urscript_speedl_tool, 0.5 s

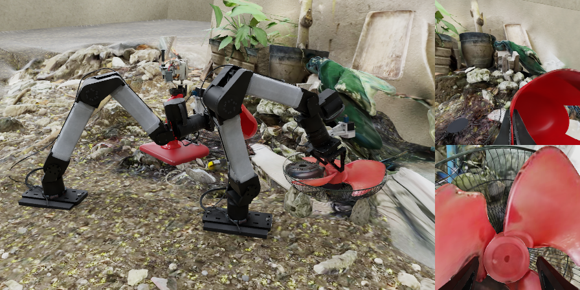R 352 489 951, 49 87 3, 33 -15 -93, 73. L 17 400 1193, 80 -15 59, 59 -3 -81, 5. Camera 622, 0 41 91, 100 0 0

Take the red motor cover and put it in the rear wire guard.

speedl(in_tool([-0.014, -0.018, -0.148, 0.16, -0.09, 0.14]), a=5) # right
rq_move(77) # right
speedl(in_tool([-0.003, 0.000, 0.000, 0.00, -0.01, 0.01]), a=5) # left
rq_move(255) # left
